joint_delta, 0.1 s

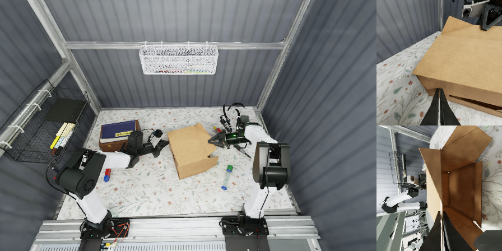R joints -3 105 73 -51 -66 -3, 355 -172 157, 11 91 -39, 13 -41 -90, 3. L joints -23 103 43 34 34 16, 385 55 108, 49 -79 -36, -85 -52 -2, 0. Camera -128 -49 877, 64 -1 -77, -2 -100 0

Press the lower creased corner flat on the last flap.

R501500499497515496497 L535461444424517520500
